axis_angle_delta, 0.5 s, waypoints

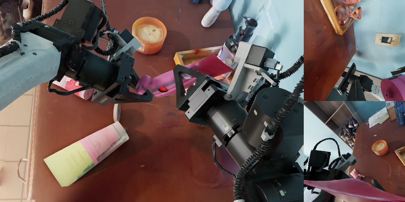R 303 -149 254, 90 35 -24, 14 -78 -62, 54. L 317 -88 156, -19 -88 -44, -10 -42 90, 0. Camera 7 6 699, 48 -17 -86, -8 -99 15

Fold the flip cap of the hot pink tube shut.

right position: -0.1 -0.1 -0.9; rotation: -0.26 0.96 0.02 1.8; gripper: 4.3
left position: -0.8 -1.4 2.2; rotation: -0.88 0.04 -0.47 5.0
